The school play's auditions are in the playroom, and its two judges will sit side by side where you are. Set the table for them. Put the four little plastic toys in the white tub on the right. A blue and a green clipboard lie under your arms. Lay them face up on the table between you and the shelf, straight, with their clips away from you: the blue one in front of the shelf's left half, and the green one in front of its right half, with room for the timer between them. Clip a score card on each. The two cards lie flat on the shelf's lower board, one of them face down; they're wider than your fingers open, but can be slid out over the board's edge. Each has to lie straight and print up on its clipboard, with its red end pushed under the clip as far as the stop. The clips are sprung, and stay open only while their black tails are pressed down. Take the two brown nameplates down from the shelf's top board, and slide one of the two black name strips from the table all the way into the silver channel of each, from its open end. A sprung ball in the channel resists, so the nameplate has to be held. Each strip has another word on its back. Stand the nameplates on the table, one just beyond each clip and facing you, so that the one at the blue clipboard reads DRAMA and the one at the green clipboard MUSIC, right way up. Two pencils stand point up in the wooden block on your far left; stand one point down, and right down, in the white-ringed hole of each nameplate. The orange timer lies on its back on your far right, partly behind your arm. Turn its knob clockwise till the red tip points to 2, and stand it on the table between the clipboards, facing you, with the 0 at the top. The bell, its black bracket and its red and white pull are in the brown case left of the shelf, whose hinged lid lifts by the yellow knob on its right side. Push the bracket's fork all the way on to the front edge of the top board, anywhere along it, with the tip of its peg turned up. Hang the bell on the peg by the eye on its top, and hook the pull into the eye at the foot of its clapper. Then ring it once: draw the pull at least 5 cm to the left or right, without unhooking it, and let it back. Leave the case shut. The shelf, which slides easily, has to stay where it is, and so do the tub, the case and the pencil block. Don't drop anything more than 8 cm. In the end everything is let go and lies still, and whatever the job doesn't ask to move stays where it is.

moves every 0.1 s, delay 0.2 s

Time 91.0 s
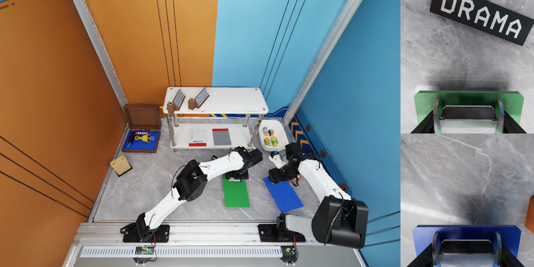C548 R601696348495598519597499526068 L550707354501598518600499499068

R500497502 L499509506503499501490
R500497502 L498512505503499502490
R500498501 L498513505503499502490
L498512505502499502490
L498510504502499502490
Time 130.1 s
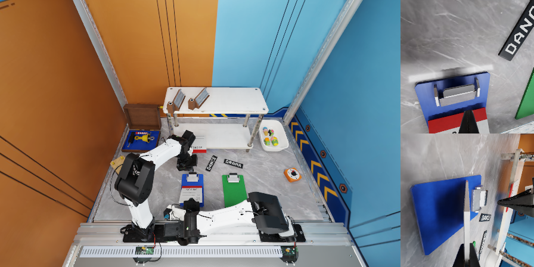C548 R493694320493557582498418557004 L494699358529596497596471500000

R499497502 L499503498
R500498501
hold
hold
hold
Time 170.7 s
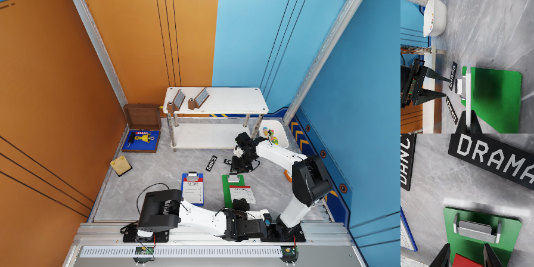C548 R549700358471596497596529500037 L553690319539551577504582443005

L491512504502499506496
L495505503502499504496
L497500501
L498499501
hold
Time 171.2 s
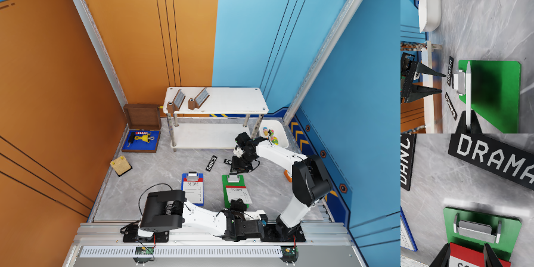C548 R549700358471596497596529500037 L550694320534552579499584445005

hold
hold
hold
hold
hold
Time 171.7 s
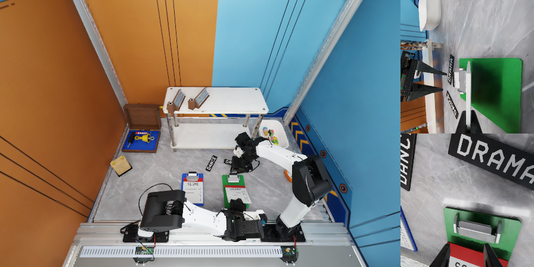C548 R549700358471596497596529500037 L550694320533552579498584446005

R499504500500499500462
R499509500500499500462
R499513500500499500484 L501501502
R499515500 L502502506
R498514501 L502504508500499500496
R497512503 L502506510
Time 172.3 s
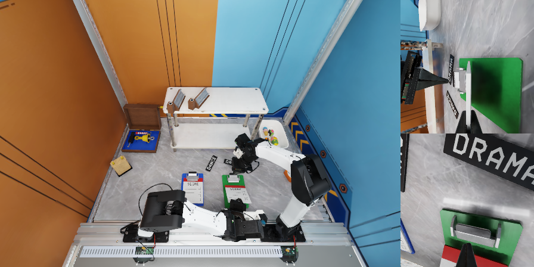C548 R550703357472596496596528500000 L550694320533552579498584446005

R497508503 L503506506
R497507504 L504504505500499499496
R498508504 L504504504
R499509503 L504504505
R499511503 L504501504
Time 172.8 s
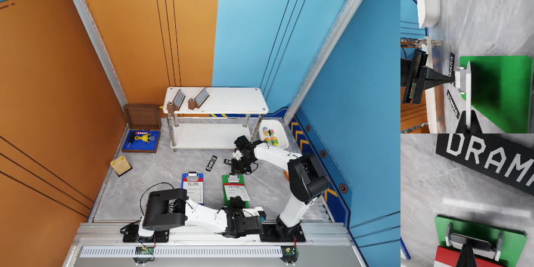C548 R549706358471596497596529500000 L549696324531552580497584446005

R500513502 L504500502
R500514502 L504500500
R501512501 L504500499
R501510499 L504500499
R501509499 L503501499
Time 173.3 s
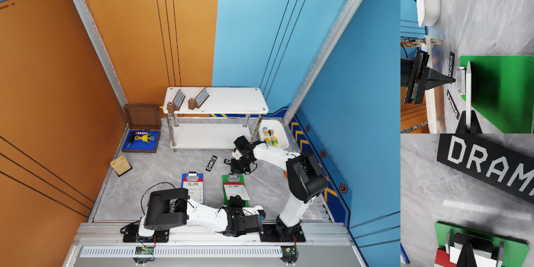C548 R549708359470595498595530500000 L550696325530551580498585447005

R501509499 L502501499
R501509499
R501509499
R501509499
R501509499
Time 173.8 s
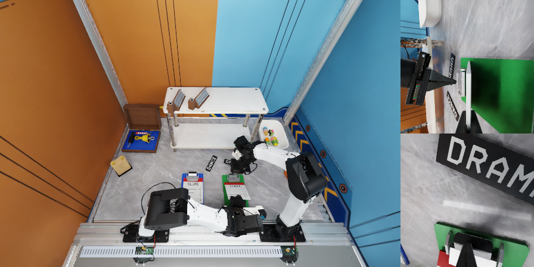C548 R549708359470595498595530500000 L550696325531551580500585447005

R501509499
R501509499
R501509499
R501509499
R501509499 L499501500500500500540
R501509499 L499501500500500500540
R501509499 L499501500500500500540
R501509499 L499501500500500501527
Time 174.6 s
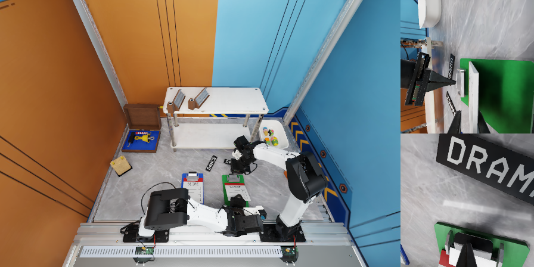C548 R549708359470595498595530500000 L551696325532551580500584446043

R501509499 L499500500500500501520
R501509499 L500500500500500500507
R501509499
R501509499
R501509499
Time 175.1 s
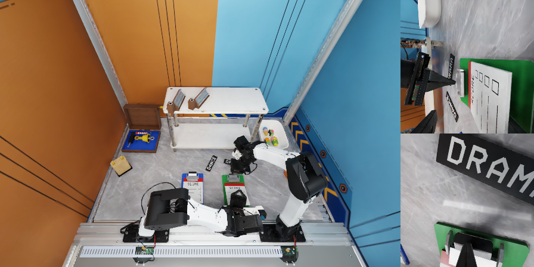C548 R549708359470595498595530500000 L550697325532551580500584446069

R501509499
R501509499
R501509499 L500504501493500500500
R501509499 L500508502486501500500
R501509499 L500511504479501500500
R501509499 L502509503476500498500
R501509499 L505505500475498499500
R501509499 L506503497475497501500
R501509499 L505503496476494505500
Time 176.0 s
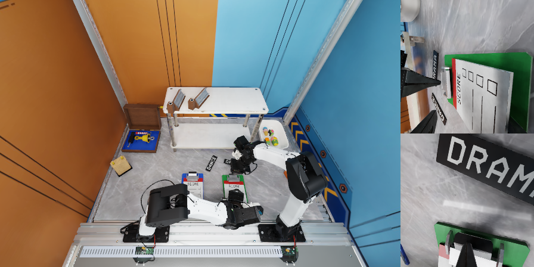C548 R549708359470595498595530500000 L549703327529567568497572430069

R501509499 L502509495478492510500
R501509499 L497514494479491514500
R501509498 L491515494480490517500
R501509499 L488514494480490517500
R501509498 L487511494480490516500
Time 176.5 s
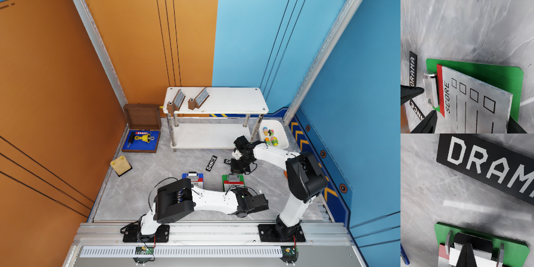C548 R549708359470595498595530500000 L553704327519583553498554416069

R501509499 L486508494484492513500
R501509499 L486508493484494510500
R501509498 L487508493484496507500
R501509499 L490508493483497505500
R501509499 L493505494487498504500
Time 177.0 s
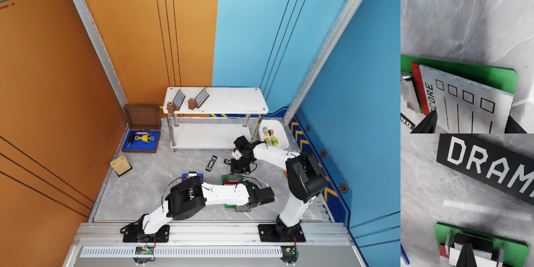C548 R549708359470595498595530500000 L552708326503594535499535406069

R501509499 L495502495491499503500
R501509499 L496499495495500503500
R501509498 L497498496497500502500
R501509498 L498498497497500502500
R501509499 L498499497
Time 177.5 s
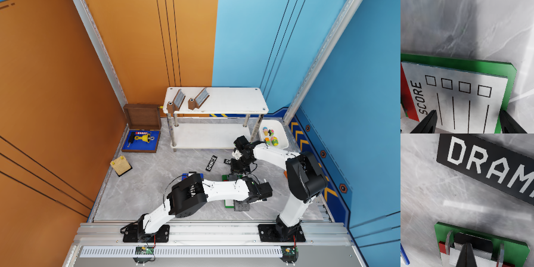C548 R549708359470595498595530500000 L550710326501597526501526403069

R501509499 L499499498
R501509498 L498501498
R501509498 L498501499
R501509499
R501509498
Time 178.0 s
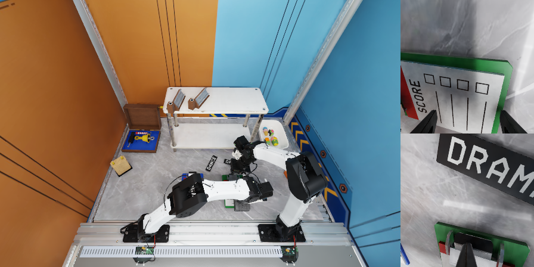C548 R549708359470595498595530500000 L550709325499597524500524403069

R501509498
R501509499
R501509499 L501500501
R501509499 L500501501
R501509499 L500502501
R501509499 L500503501
R501509498 L500503503
R501509498 L500503505
R501509498 L499503506
R501509498 L500502507
R501509498 L501501507
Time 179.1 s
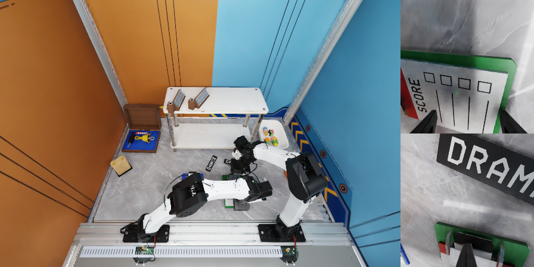C548 R549708359470595498595530500000 L549710326498597524501524403069

R501509498 L502501507
R501509499 L502501506
R501509498 L501500504
R501509499 L501500503
R501509498 L501500503
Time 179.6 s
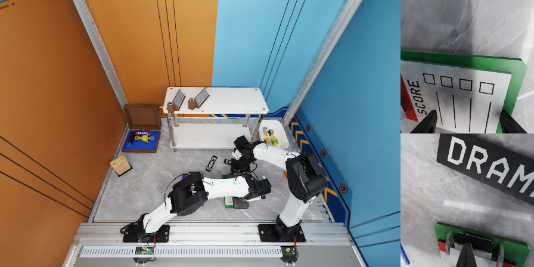C548 R549708359470595498595530500000 L549710327498597522500522403069

R501509498 L501500503
R501509498 L501500503
R502509498 L501500503
R501509498 L501500503
R501509498 L501500503
R501509498 L500500503
R501509498 L500500503
R501509498 L500500502
R501509498 L500500502
R501509498 L500500502
R502509499 L499500502
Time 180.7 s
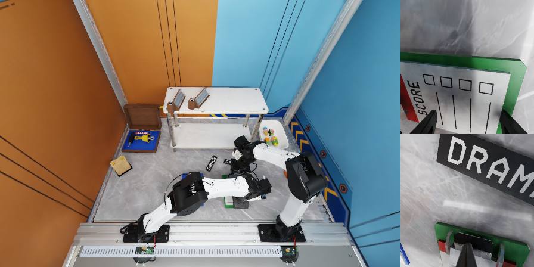C548 R549708359470595498595530500000 L549710328499597522500522403069

R501509498 L499500502
R501509498 L499500502
R501509499 L499500502
R502509498 L499500502
R501509498 L499500502
R501509498
R501509498 L499500502
R501509498
R502509498
R502509498
R502509499499499499540 L499497492501500500480
R502508499499499499540 L499494482501500500480
R505509498498499497536 L498488478501500500489
R513514495497500492512 L497483477
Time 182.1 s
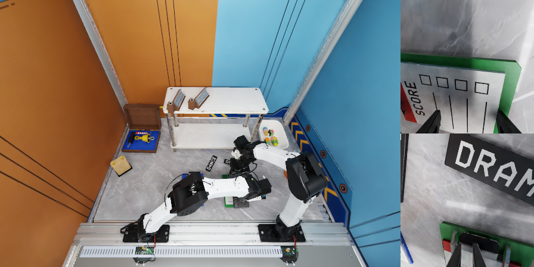C548 R546707360466594499594534502026 L550710327499597522499522403056

R515510494497500491506 L498483478
R518507493497500490500 L499484480
R518500492497500490500 L500470480497501498500
R518493491497500490500 L500455481497501497500
R518493491498501490500 L502454481497501496500
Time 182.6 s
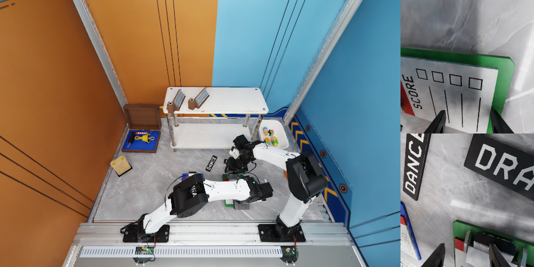C548 R544705360462592498592538503049 L548710326496596526501526404050

R517482491499500490500 L492448478498499493500
R514470492500499492500 L480444474498498491500
R509466494502494494500 L470443473499496489500
R503465499506489497500 L467445475499494488500
R501471499507486498500 L467452477499493487500
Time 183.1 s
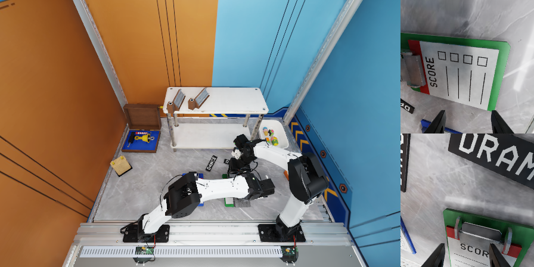C548 R548703357470595494595531501049 L546697325499596528504528404050

R502479497505488497500 L477468479499495490500
R500482497506486498500 L477471483499495490500
R499483499507484498500 L477469486499495489500
R497483501508482499500 L472463487499494487500
R497484502508486499500 L480465487499496488500
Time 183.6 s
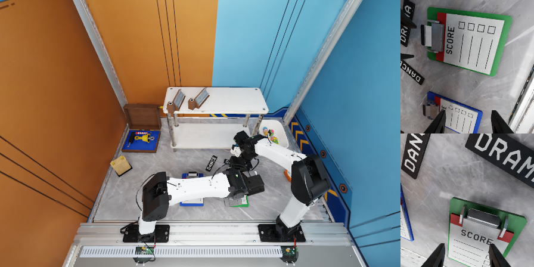C548 R548697356472596493595529515049 L534683323507594532516531406050

R497485503508486499500 L479464493500495487500
R497486502507485499500 L477468497500494488500
R496486503508482499500 L471467499499493489500
R497486503507486499500 L478471496499495490500
R497489502506485499500 L478470498499495489500
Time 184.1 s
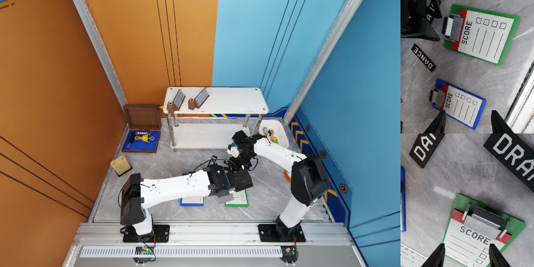C548 R547696356474596493591527533049 L526671325516591537528532410050

R497490502506484499500 L477471500499495489500
R495490502507482499500 L473468504500494488500
R496492503506486498500 L479473500499497490500
R495493502505485498500 L480473501499497490500
R496494503505484498500 L481474504499497489500
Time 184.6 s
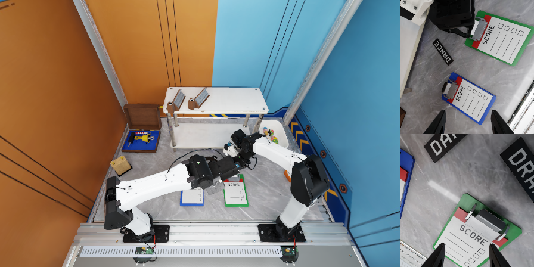C548 R545694356475597494582525551049 L516658332523587544543532416050

R495494503505482498500 L480469509500497488500
R496495503504486498500 L486471502500500488500
R495495503505486498500 L490467502500501487500
R495495503505484498500 L492466505501501485500
R494495503505482498500 L490463511501500484500
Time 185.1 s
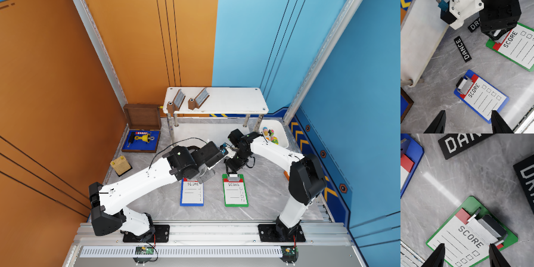C548 R543694356476597494574522564049 L507652339523584550554532422050

R495495503504486499500 L494468504501502486500
R495495503504485499500 L499465506502503484500
R495496503504484498500 L500465509503503483500
R493496504505482498500 L497462516503501482500
R494496503504486498500 L502466509504503484500
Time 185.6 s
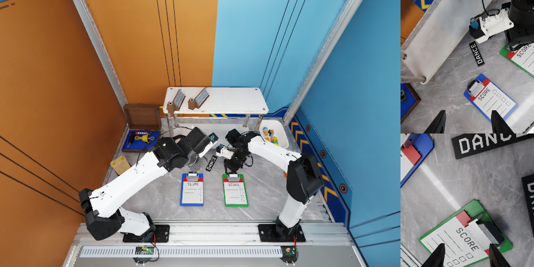C548 R542694356478597493561519577049 L500644348525580555564529429050

R495496503504486498500 L506465510504504483500
R495496503504484499500 L507467514504504483500
R493497504505482499500 L504464521505503482500
R494497503504486499500 L508469515505504485500
R494497504504485498500 L513472516505505485500
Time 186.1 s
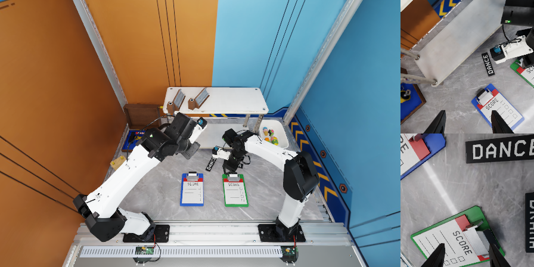C548 R539695357480598493545515588049 L492634361528574562576523439050

R493497505504484498500 L513472520505505484500
R492497506505482498500 L510468528506503482500
R494497503504486499500 L512471520506504485500
R495498503503485499500 L516471519507505485500
R494498504503484499500 L516470522507504484500
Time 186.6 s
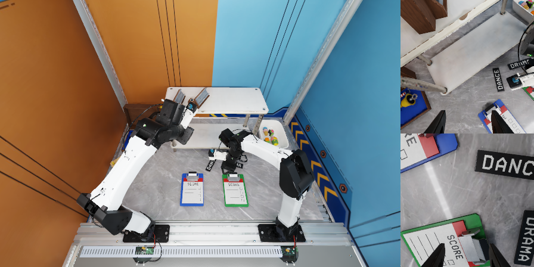C548 R537696358482598493530512594049 L488629372529569566582517446050

R492499505504482498500 L513468530508502482500
R493498503503486498500 L513472523507503484500
R494498503503485498500 L516473523507503483500
R494498505503484498500 L518471525508503483500
R493499506503482498500 L515468533509501481500
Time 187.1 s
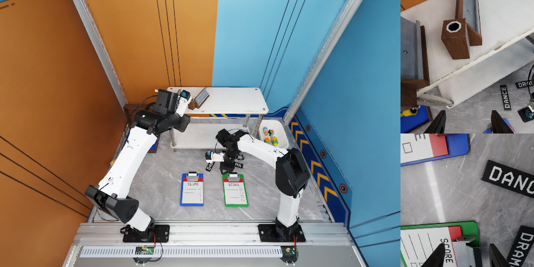C548 R534697359483598493512509599049 L485626385530563572588511453050

R494499503503486498500 L517471524508503484500
R493500504503482498500 L519475510507506487500
R491501506504478498500 L522476498506508489500
R488503509504474498500 L521477493506508491500
R488504509504472498500 L521479493505508492500
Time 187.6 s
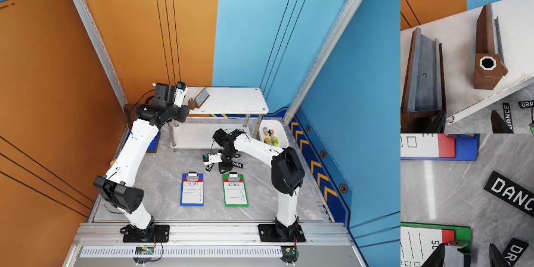C548 R531698362485599493493505600049 L483623396531557576591505459050

R489504509504471498500 L520479493505508492500
R490504510504470497500 L520480492505508492500
R491504511503469497500 L518482493505508493500
R491504511503469497500 L514486493504506495500
R494503511503469497500 L510489493502505497500
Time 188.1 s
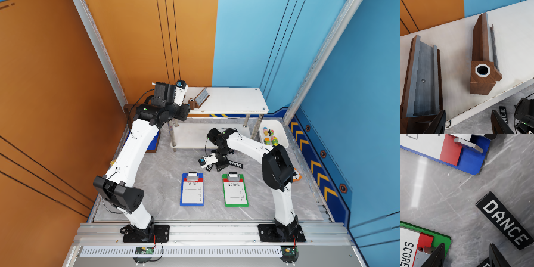C548 R526701366487599494464501593049 L485621397534555577591502458050

R495502511502469497500 L505492493502503499500
R497501512502470496500 L500494494
R499500511501473496500 L498496496
R503500507500477496500 L498499498
R506498505500481496500 L499503500
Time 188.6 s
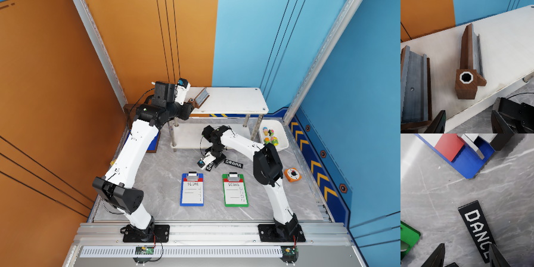C548 R521704373490599495434497575049 L488618395540551576588500453050

R507497504500484496500 L499506502
R507497505500485496500 L499506502
R507497506499486496500 L500505502
R508498506499487496500 L499505502
R510499503498491496500 L499505502
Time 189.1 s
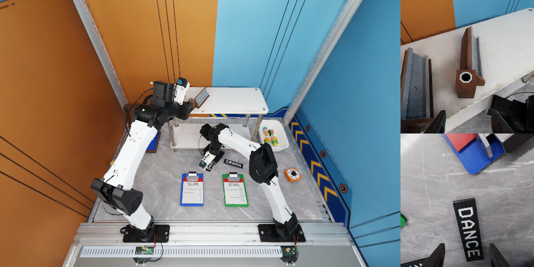C548 R520703376492600495419496558049 L488616394541550577588500453050

R510499499498495496500 L499505502
R509499497498497496500 L500505502
R507498498499498497500 L499505502
R507498498499499497500 L499505501
R507499498499500497500 L500505501
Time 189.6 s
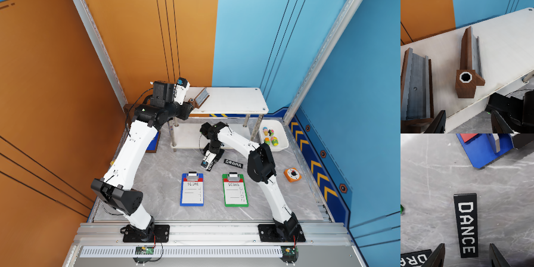C548 R520703377493600495414497551049 L488616394541550577588500453050

R506499498 L500504501
R504498499
R502498500
hold
hold
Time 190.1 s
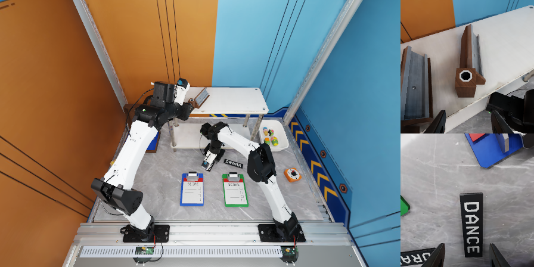C548 R522703377495600494414499550049 L488617394540551576588500453050

hold
hold
R499508504 L503503507499500500494
R498515508 L506505514499500500494
R498521511 L509506520
R497522512 L509502520
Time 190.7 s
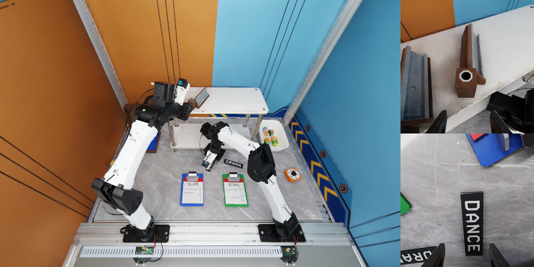C548 R522703377496600493414500551049 L489618395540551576588500453046

R496515509 L507494514503500498500
R495509507 L505488511504499497500
R495506506 L505485510505499497500
R496507504 L505485511505499497500
R497509503 L505489511504500498500
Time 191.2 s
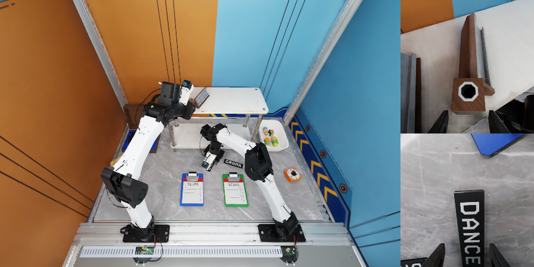C548 R522710380496600493414500551049 L491624402539555574588500453044

R498509501 L504490509503500498500
R499512500 L502489506503500498500
R499514499 L501487504503499498500
R499515499 L501486502503499498500
R499512500 L501487502503499498500
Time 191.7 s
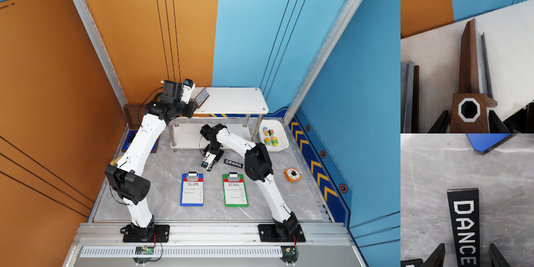C548 R522711380495600494414499551049 L492625404540554574588500453044

R499510499 L501490501503500498500
R500508499 L500493501
R500507499 L500494501
R500507499 L500495500
R500507498 L499496500
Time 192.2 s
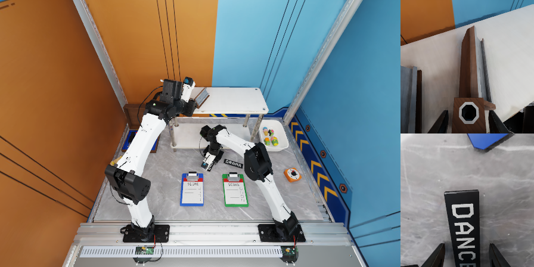C548 R521712381495600494414499551049 L493622405540552575588500453044

R500506498 L499496500
R500504499 L499497500
R500504499 L499498500
R500503499 L499498499
R500503499
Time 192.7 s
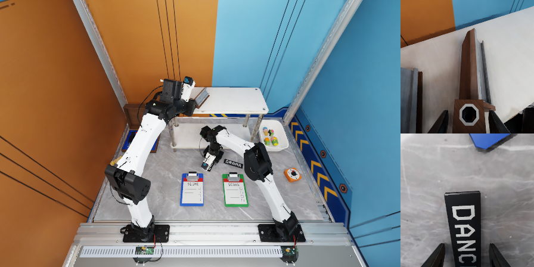C548 R521713381495600494414499551049 L493622405540551576588500453044

R500503499
R500503499
R500503499
R500504499
R500503499
R499503499
R500503499499501500473
R500504499499501500473
R500503498499501499485
R501504497498501499492
R501503497498500499492
R501504497499500499492
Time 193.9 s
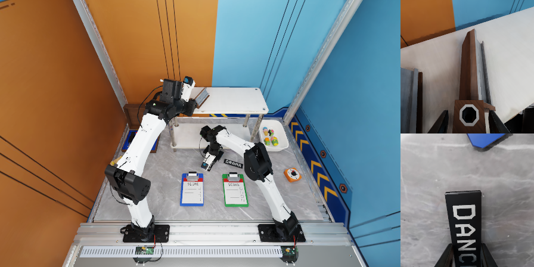C548 R521713381495600495414498551030 L493622405540551576588500453044

R501496496499502499490
R501488495499503499490
R500488495498511499490
R500487495498518500490
R498488497499524500490
R496488498500527501490
R496488497501529502490
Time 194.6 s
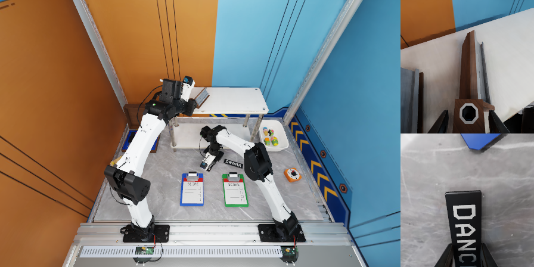C548 R522713380496600493419501559030 L493621405540551576588500453044

R496487497501529502490
R497487495500530502490
R496487496500530502490
R495487497501530502490
R494486498502530502490
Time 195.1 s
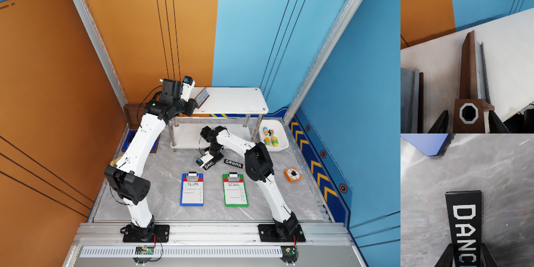C548 R522713379495600494446502584030 L493621405540551576588500453044

R493486498502530502490
R493486498503530502490
R494488498503529502490
R494490499503528502490
R494493502504521502490
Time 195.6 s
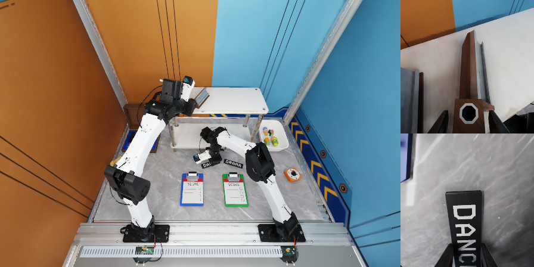C548 R521713378494600495478503598030 L493621405540551576588500453044

R493496505505513503490
R495498506505508502490
R495501506504504502490
R496501506504502502490
R496501505504501502490
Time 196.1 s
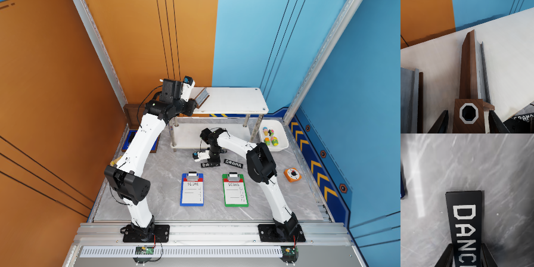C548 R520713377493600497495503600030 L493621405540551576588500453044

R497501505504501501490
R497501505504501501490
R497501505503501501490
R497501505503501501490
R497501505503501501490
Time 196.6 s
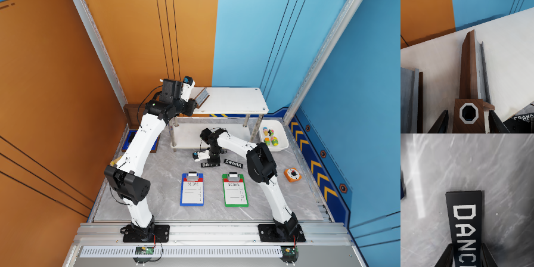C548 R520713377493600497496503600030 L493621405540551576588500453044

R497501505503501501490
R497501505503501501525
R497500505503500501525
R497500504503500501517
R497500504503500501500
R498494503503500502500
R500488501503500503500
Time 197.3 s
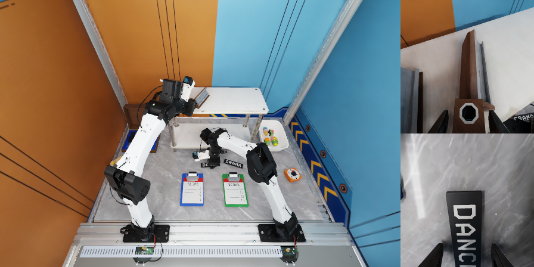C548 R520713377493600498496502600053 L493621405540551576588500453044

R503487501502499510500
R506486501501498517500
R506485500500496523500
R508484501499496526500
R505484503500495527500
